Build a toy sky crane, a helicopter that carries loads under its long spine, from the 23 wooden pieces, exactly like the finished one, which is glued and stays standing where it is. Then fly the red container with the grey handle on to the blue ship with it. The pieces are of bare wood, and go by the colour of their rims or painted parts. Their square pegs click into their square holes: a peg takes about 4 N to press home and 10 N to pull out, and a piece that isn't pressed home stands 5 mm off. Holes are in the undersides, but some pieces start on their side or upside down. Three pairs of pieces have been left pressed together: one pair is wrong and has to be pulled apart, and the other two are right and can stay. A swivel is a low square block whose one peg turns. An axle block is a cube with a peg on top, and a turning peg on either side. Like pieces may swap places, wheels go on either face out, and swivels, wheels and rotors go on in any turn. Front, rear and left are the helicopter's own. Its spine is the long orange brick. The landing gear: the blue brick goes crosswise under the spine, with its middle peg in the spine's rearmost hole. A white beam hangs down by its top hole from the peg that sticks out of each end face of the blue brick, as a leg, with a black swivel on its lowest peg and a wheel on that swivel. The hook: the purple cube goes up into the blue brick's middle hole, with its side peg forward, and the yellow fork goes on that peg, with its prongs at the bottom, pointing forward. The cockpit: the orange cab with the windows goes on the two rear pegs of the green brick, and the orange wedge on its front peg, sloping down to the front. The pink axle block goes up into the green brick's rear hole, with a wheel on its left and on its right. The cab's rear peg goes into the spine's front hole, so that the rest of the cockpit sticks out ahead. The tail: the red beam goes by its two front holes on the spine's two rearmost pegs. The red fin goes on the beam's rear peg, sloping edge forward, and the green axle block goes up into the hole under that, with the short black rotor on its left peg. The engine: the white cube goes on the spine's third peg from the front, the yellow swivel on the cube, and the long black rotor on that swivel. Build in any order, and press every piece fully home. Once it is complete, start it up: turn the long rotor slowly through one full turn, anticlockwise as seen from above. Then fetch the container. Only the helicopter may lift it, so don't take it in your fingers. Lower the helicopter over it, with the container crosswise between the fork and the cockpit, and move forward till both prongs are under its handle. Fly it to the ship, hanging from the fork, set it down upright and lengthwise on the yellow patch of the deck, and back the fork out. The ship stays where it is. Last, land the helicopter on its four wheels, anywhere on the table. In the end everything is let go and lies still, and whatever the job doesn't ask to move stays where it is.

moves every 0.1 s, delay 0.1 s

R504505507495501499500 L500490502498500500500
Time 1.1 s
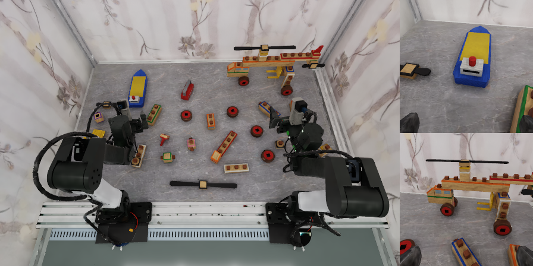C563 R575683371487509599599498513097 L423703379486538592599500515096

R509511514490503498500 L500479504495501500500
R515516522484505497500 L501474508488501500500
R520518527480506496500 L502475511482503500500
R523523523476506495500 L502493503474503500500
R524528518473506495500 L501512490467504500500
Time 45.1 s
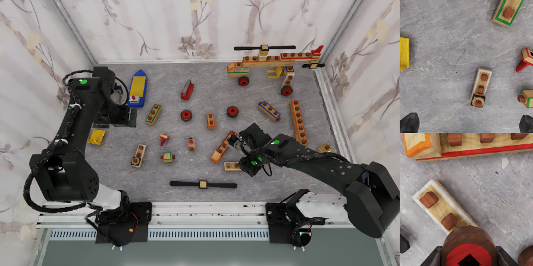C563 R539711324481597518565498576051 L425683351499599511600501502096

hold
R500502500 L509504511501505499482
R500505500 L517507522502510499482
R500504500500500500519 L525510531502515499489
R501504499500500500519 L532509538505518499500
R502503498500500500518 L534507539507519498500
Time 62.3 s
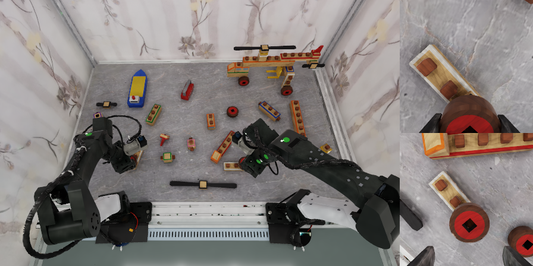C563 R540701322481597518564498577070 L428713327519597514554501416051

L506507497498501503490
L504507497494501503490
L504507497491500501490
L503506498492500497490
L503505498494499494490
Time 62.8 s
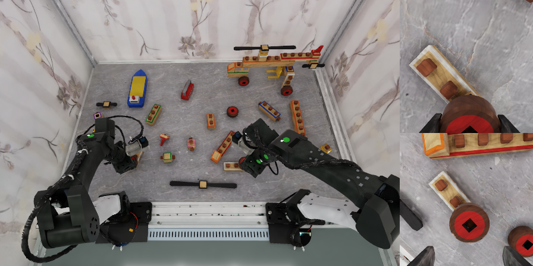C563 R540701322481597518564498577070 L429713327516598513553502415051

L504505498499500493490
L505506497502500493490
L506507496502501498490
L506507497502501501490
L505506497498501501490
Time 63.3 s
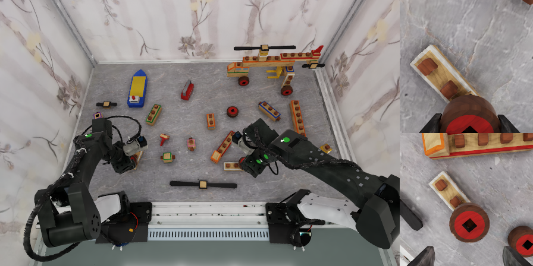C563 R540701322481597518564498577070 L429713327519597515554502416051

L504507497494501500490
L505503500495500498490
L505499503498500498490
L505497505
L506496506501501498490
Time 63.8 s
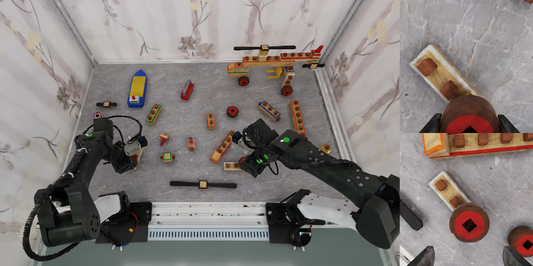C563 R540701322481597518564498577070 L429713327519597513554501416051

L506496505
L506496505
L506496505
L505496505
L505496505
L505497505
L504497505
L503498504
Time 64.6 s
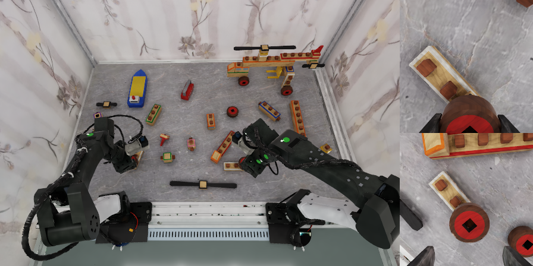C563 R540701322481597518564498577070 L430713328519597513553501415051

L502498503
L501499502
hold
hold
hold
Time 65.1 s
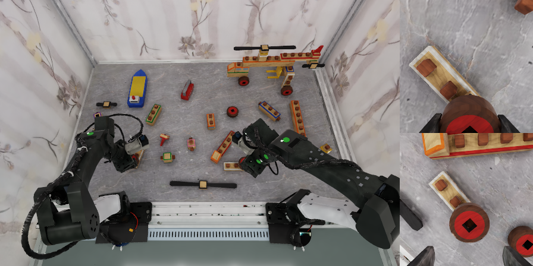C563 R540701322481597518564498577070 L430712328520597514553501415051

hold
R508499492 L499502500
R515497484 L499504500
R525498474 L499504500500500501519
R531498468 L499504499499500500519
R525500474 L499504498499500500518
R520503476497499498500 L497491496
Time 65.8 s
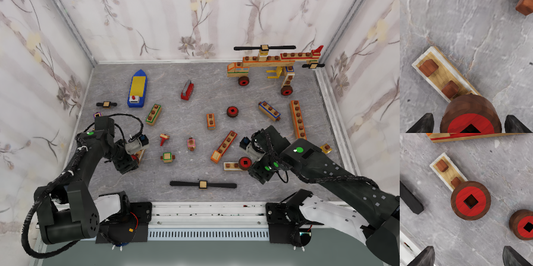C563 R548700315480596521565497576070 L430712329521597514553501415069

R517505478497499498500 L494478494
R513505483497499498500 L498466499498499501488
R509503489 L503462502496498501488
R504501495 L515472507492496501493
R502501497 L524483509488494501500
